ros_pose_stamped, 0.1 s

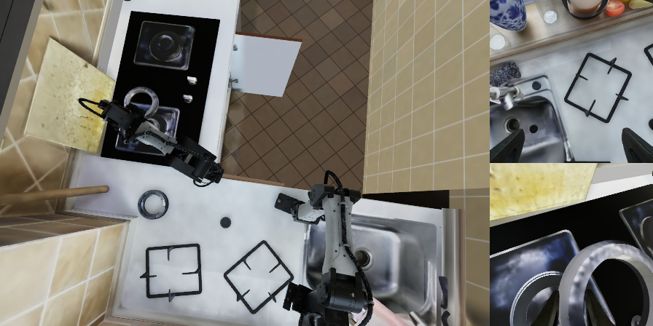R -91 -555 149, -35 -62 -71, -94 19 29, 26. L 275 273 328, 50 2 -87, -2 -100 -3, 94. Camera 53 3 1070, -14 -6 -99, -38 92 0
right_pose: {position: {x: -0.0907, y: -0.5548, z: 0.1489}, orientation: {x: 0.625, y: -0.681, z: 0.119, w: 0.363}}
right_gripper: {position: 0.0258}
left_pose: {position: {x: 0.2750, y: 0.2727, z: 0.3284}, orientation: {x: -0.966, y: 0.013, z: -0.256, w: 0.014}}
left_gripper: {position: 0.0940}

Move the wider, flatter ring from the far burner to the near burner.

right_pose: {position: {x: -0.0522, y: -0.5328, z: 0.1275}, orientation: {x: 0.649, y: -0.666, z: 0.125, w: 0.346}}
right_gripper: {position: 0.0000}
left_pose: {position: {x: 0.2749, y: 0.2726, z: 0.3285}, orientation: {x: -0.966, y: 0.013, z: -0.256, w: 0.014}}
